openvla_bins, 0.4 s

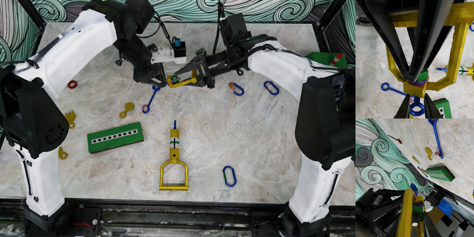R 7 -115 649, -92 26 30, 36 85 38, 24. L -45 -109 655, 47 45 76, 6 84 -54, 18. Camera 698, -2 -42 -91

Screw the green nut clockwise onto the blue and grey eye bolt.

128 128 128 128 128 128 0 127 128 128 127 128 128 50
